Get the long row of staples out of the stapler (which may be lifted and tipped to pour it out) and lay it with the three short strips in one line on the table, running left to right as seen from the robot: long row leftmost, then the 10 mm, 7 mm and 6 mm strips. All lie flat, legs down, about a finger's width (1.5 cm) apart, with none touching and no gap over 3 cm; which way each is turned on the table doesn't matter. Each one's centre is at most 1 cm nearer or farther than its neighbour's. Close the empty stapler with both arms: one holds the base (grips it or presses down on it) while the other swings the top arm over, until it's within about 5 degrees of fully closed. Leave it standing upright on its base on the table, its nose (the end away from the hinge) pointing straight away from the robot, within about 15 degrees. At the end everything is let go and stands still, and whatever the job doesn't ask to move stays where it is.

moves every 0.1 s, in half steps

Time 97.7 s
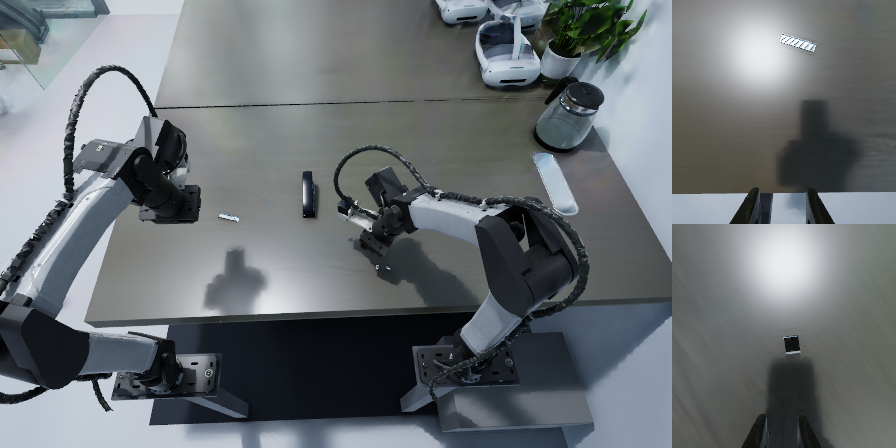C558 R519700360465592517550503586019 L427660353499596527600500503028

R452454542537480562500
R452450544539482562500
R456452540539482564500
R460454536541482564500
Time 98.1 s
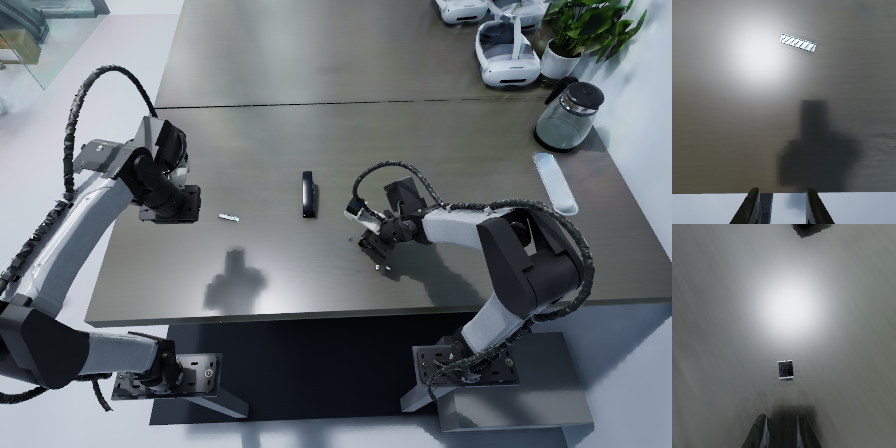C558 R517702363444579525547505588019 L427660353499596527600500503028

R465458530537484556500
R467464526532486547500
R469468521528486537500
R475472517523488531500
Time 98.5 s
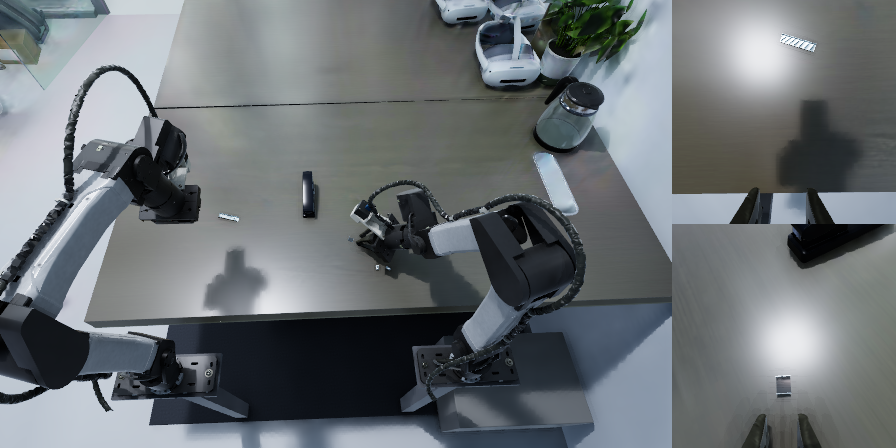C558 R516703365430565530543504590019 L427660353499596527600500503028

R481474515521490529500
R485476513519492527500
R486480511517492525500
R485474513515492521500
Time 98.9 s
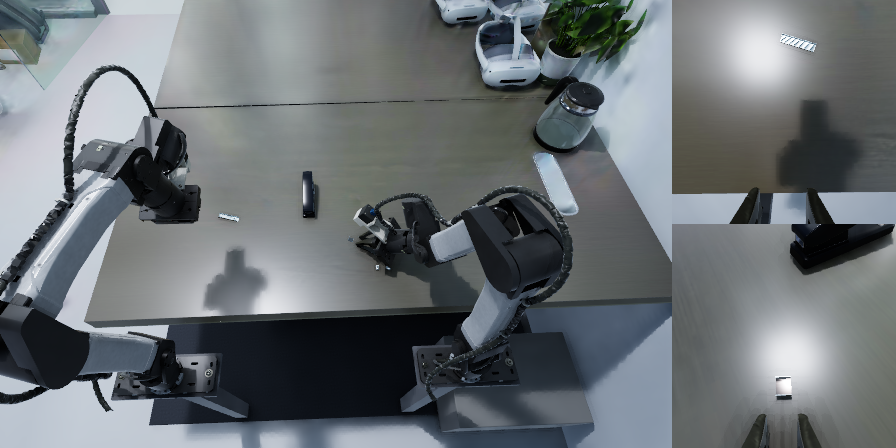C558 R516705365425558532542503591019 L427660353499596527600500503028

R483470513513494517500
R485466513511494514500
R486470509509494512500
R488474505506494510500
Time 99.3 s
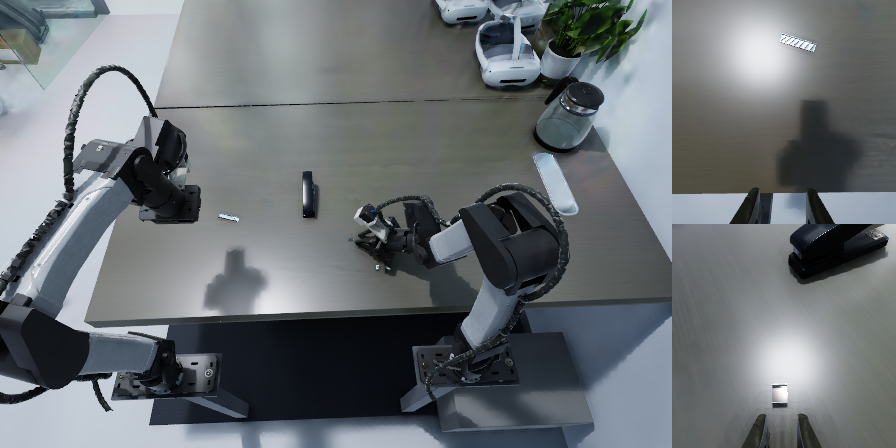C558 R515704366424555534541501591019 L427660353499596527600500503028

R488476505506494510500
R490478506504496508500
R492482506504498506500
R496486506
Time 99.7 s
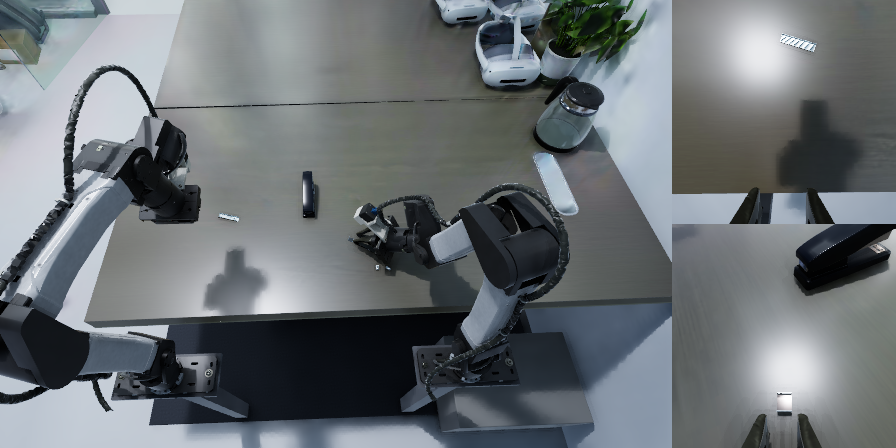C558 R514703365421552532539502592019 L427660353499596527600500503028

R498488506
R498490506
R498492506
R498492506
R498494506
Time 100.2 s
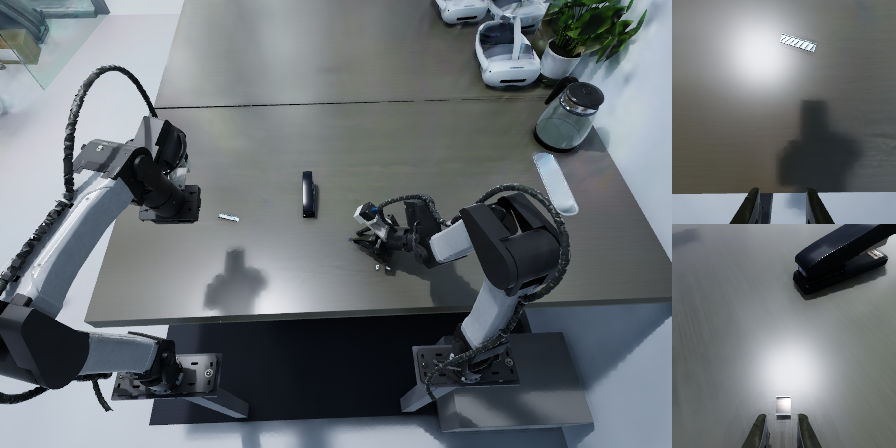C558 R514702366421552533539501592019 L427660353499596527600500503028

R500496504
hold
hold
hold
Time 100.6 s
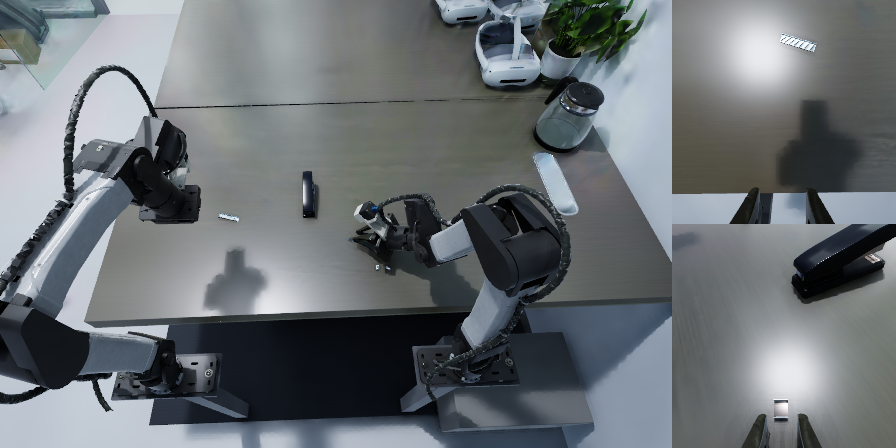C558 R513701366421551533539501592019 L427660353499596527600500503028

R494508504500500500511
R488514507500500500511
R486518509500500500506
R490524506
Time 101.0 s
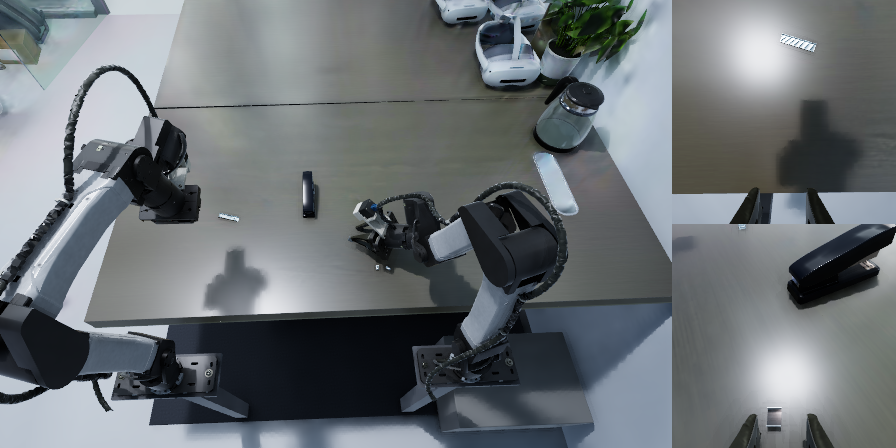C558 R513701368420550534539500592030 L427660353499596527600500503028

R492528500
R494528498
R496530496
R500534494
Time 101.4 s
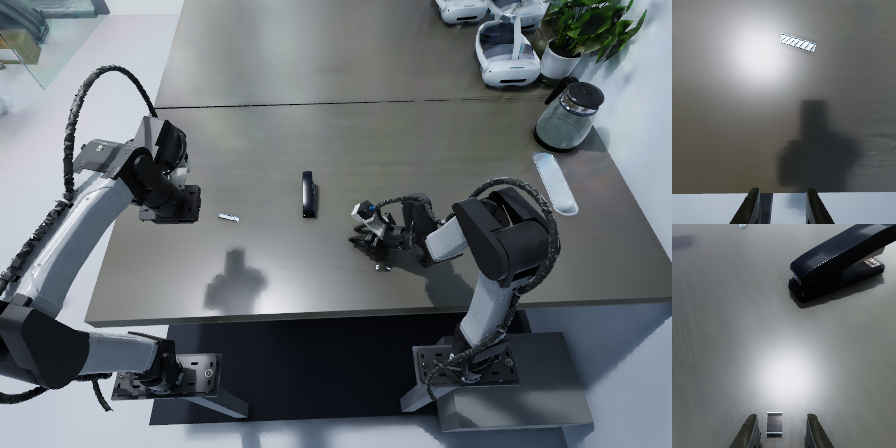C558 R512703368420549534539500592030 L427660353499596527600500503028

R502532494
R502528492496502496500
R504526492494502494500
R504526490494502494500
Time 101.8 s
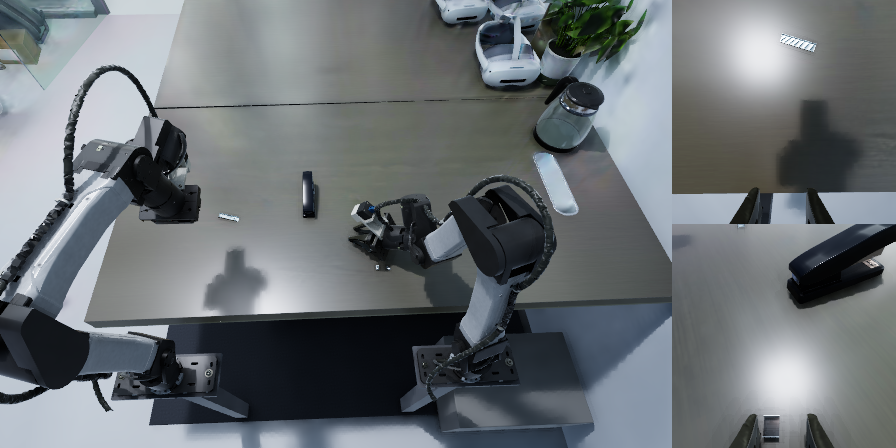C558 R511703369420548534539499592030 L427660353499596527600500503028

R504526490494502494500
R504526490494502494500
R504524490494500496500
R504518490
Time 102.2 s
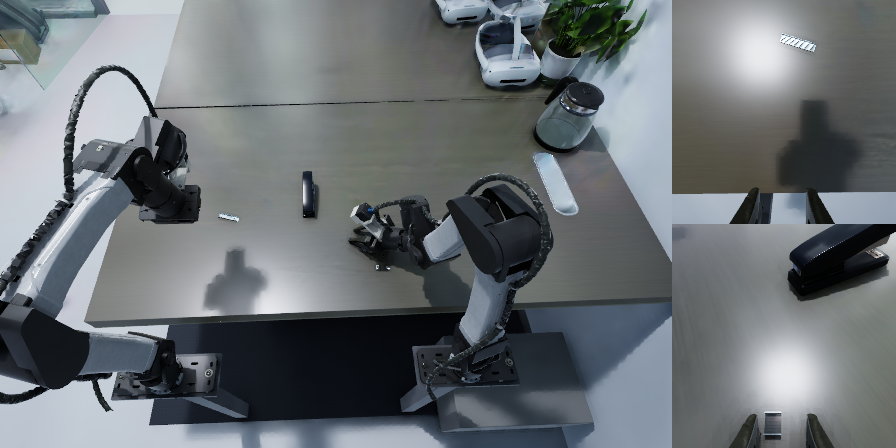C558 R511705368420550534539500592030 L427660353499596527600500503028

R504510492
R502506494
R502506494
R502506494
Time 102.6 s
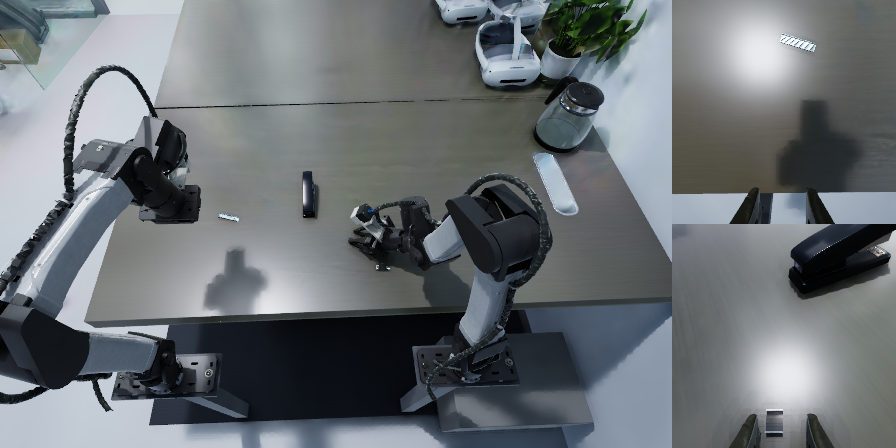C558 R511705368420550534539500592030 L427660353499596527600500503028

R502506496
R502506496
R502506496
R502506496
R502506496
R502506496
R502506496
R502506496
R502506496496500498477
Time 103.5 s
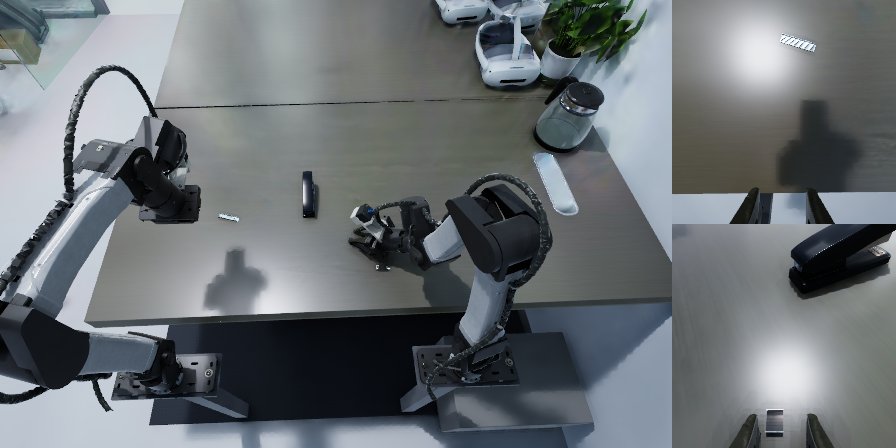C558 R511705368420550534539500592024 L427660353499596527600500503028

R502504496496500498477
R502504498498502498488
R504504502
R504504500
R504504498
R504478504506502500500
R504452510512502501500
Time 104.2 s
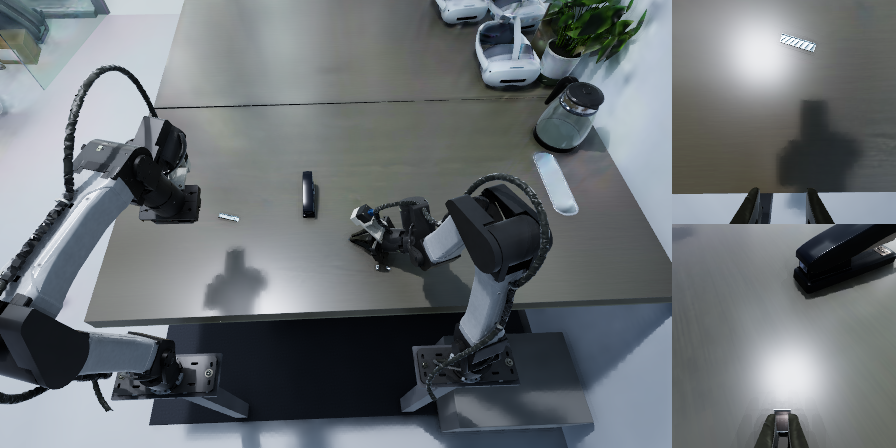C558 R511705367420550533538501592008 L427660353499596527600500503028

R509436514510510502500
R509422520512516501500
R505408522512528501500
R505404520508538500500
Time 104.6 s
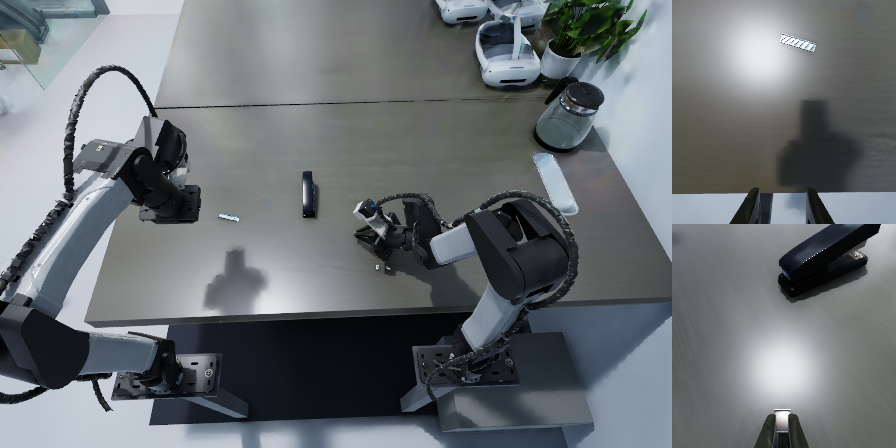C558 R514699367426554540547499588009 L427660353499596527600500503028

R502410510504546498500
R504420506500552496500
R508436500494556492500
R512448495490560490500
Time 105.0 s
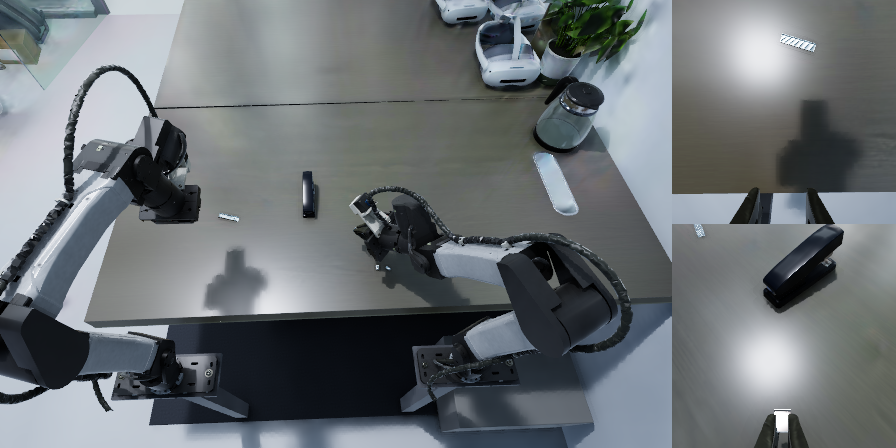C558 R514691364440561552564497577009 L427660353499596527600500503028

R510452496487558489500
R504444500487558489500
R500440504483554489500
R498444500479552487500
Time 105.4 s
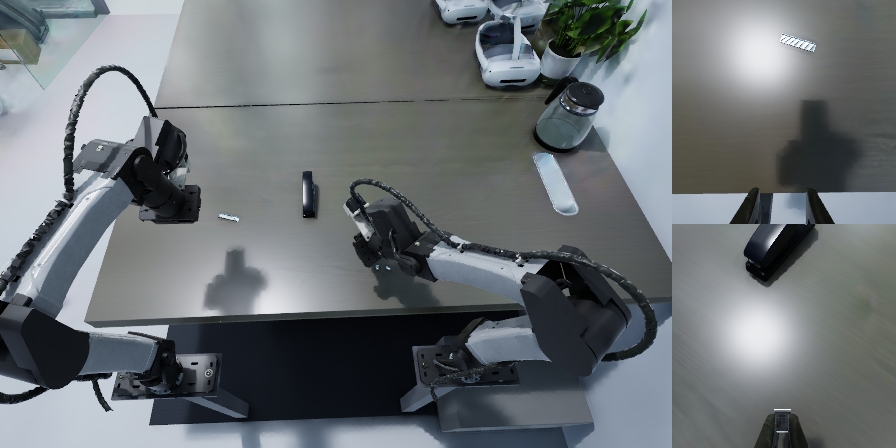C558 R514689359461574555579496561009 L427660353499596527600500503028

R498454498475548487500
R496468492469542485500
R497480488463536486500
R495480486461532486500
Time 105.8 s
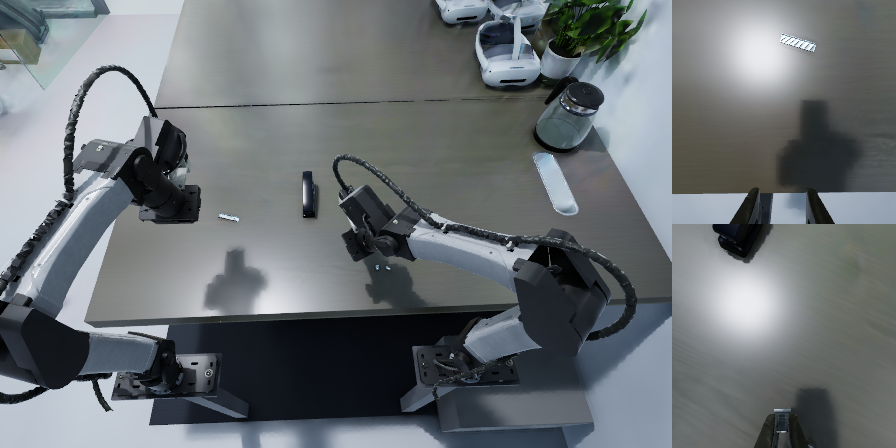C558 R513687357478586547587496549009 L427660353499596527600500503028

R491482486459528488500
R487484487459524488500
R485490483457518490500
R485492481454516492500
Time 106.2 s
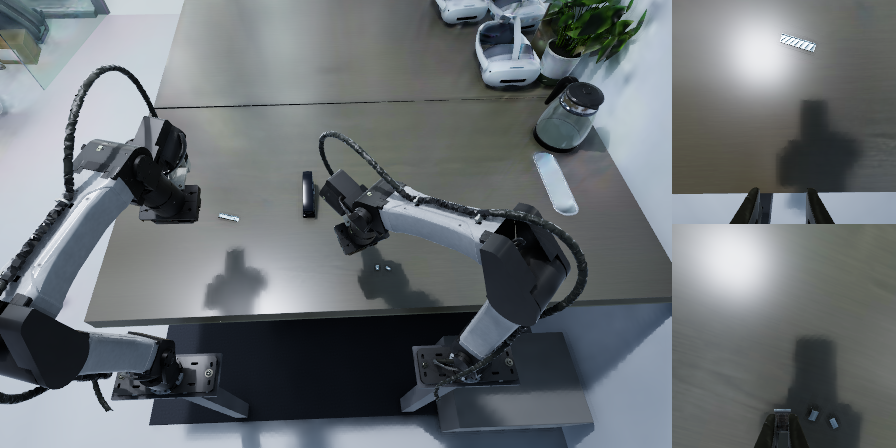C558 R513688354497597525592493539009 L427660353499596527600500503028

R483494481452514494500
R481496483452514494500
R483500487450512494500
R483502485450512494500
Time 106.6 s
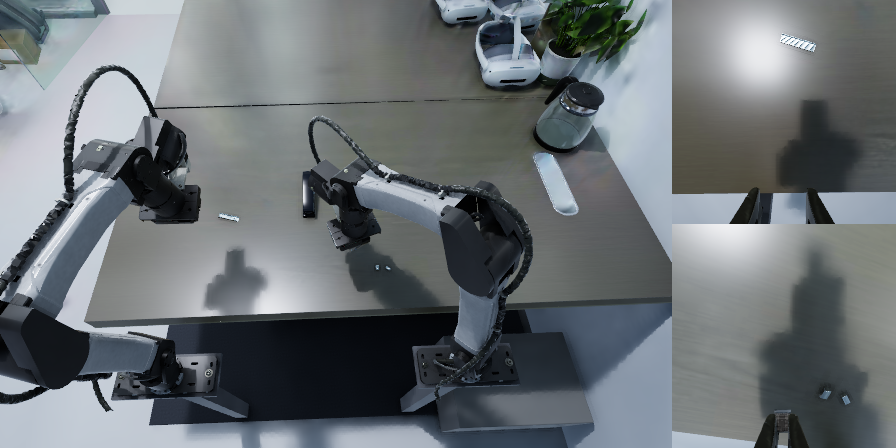C558 R512691353507600500594494535009 L427660353499596527600500503028

R483506489450510494500
R483508489450510496500
R482512493454508498500
R484512497460506500500
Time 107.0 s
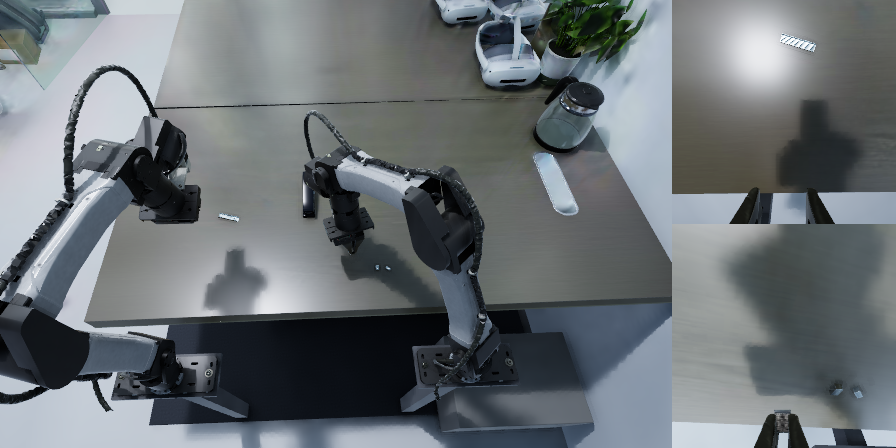C558 R511696353514596475595494531009 L427660353499596527600500503028

R484510499468504501500
R482506501474502503500
R482504503480502505500
R482504507486502507500
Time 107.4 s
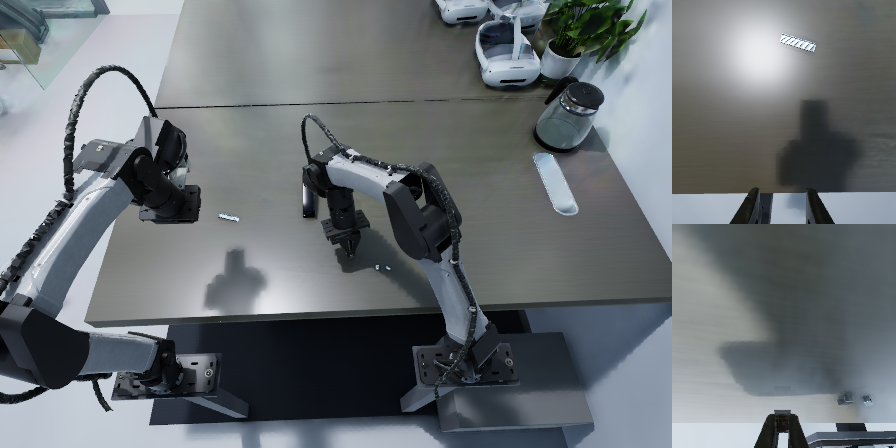C558 R510700353517591463595495531009 L427660353499596527600500503028

R484504507492502508500
R484504507496502508500
R484504507498502510500
R484506507500502510500
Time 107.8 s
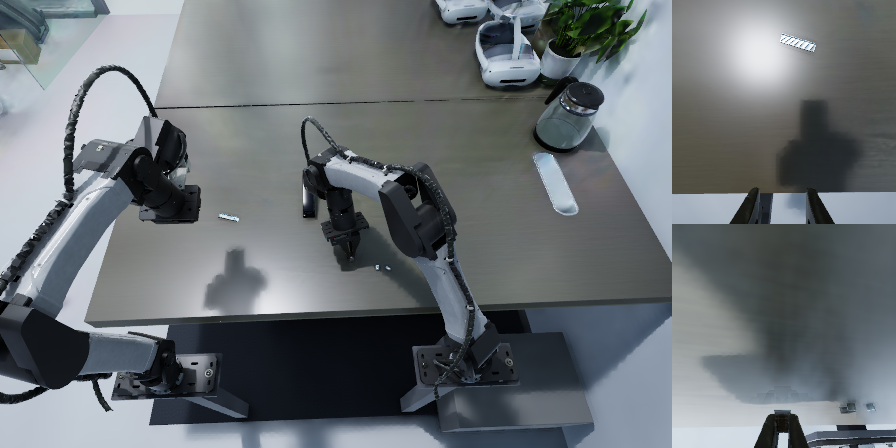C558 R510703352518590460595495531009 L427660353499596527600500503028

R482506509500502510500
R482508511500504510500
R484514511500504510500
R484516509503502512500
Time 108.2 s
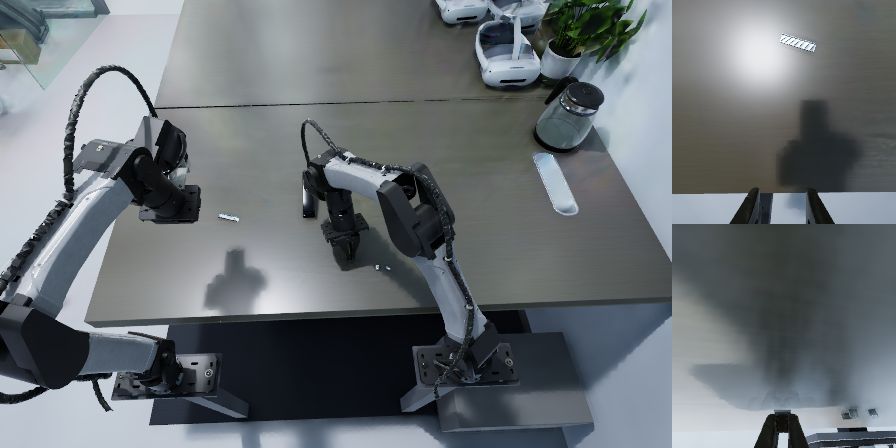C558 R510704352518589459595495531009 L427660353499596527600500503028

R484514509503502512500
R484510509503502512500
R483504513503502512500
R483504513505502512500
R483504513505502512500
R483504513505504512500
R483504513505504512500
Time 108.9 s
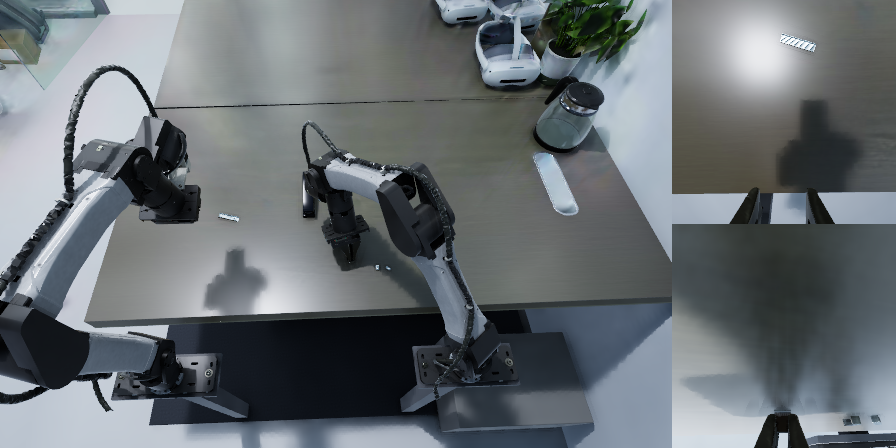C558 R511705352518589458595495531009 L427660353499596527600500503028

R483504513505502512500
R483504513504502510500
R482504511506500508500
R485504513506500508500
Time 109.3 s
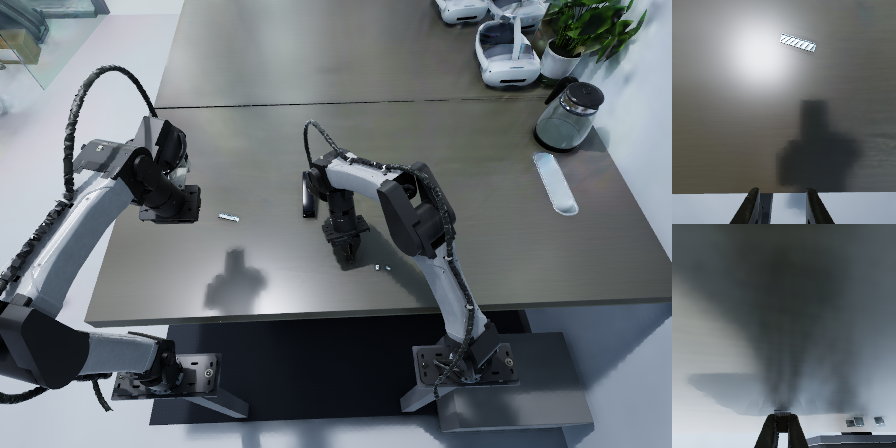C558 R510705352516589457595497530009 L427660353499596527600500503028

R486504511506500506500
R490502510506500504500
R490502510506500504500
R492502510506500504500
R492502510506500504500
